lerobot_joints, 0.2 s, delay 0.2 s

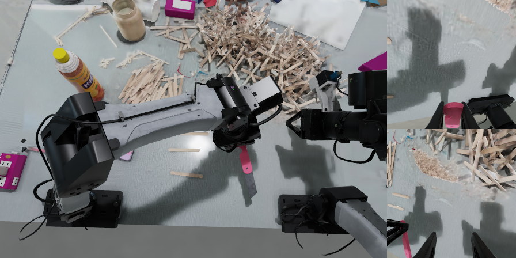R joints 6 55 41 -55 -19 6, 203 -235 130, 32 36 -88, 12 -93 -34, 46. L joints -64 116 91 -53 13 -75, 161 -98 90, -10 -29 -95, 19 -95 27, 24. Camera 4 20 717, 29 1 -96, 2 -100 0
{"right_j1.pos": 5.5, "right_j2.pos": 54.9, "right_j3.pos": 41.4, "right_j4.pos": -54.6, "right_j5.pos": -19.1, "right_j6.pos": 5.5, "right_grip.pos": 48, "left_j1.pos": -63.6, "left_j2.pos": 116.1, "left_j3.pos": 91.4, "left_j4.pos": -52.5, "left_j5.pos": 12.6, "left_j6.pos": -75.4, "left_grip.pos": 25}

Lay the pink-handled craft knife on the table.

{"right_j1.pos": 5.4, "right_j2.pos": 55.0, "right_j3.pos": 41.4, "right_j4.pos": -54.9, "right_j5.pos": -19.1, "right_j6.pos": 5.5, "right_grip.pos": 49, "left_j1.pos": -64.2, "left_j2.pos": 128.7, "left_j3.pos": 100.2, "left_j4.pos": -64.7, "left_j5.pos": 13.9, "left_j6.pos": -81.1, "left_grip.pos": 0}
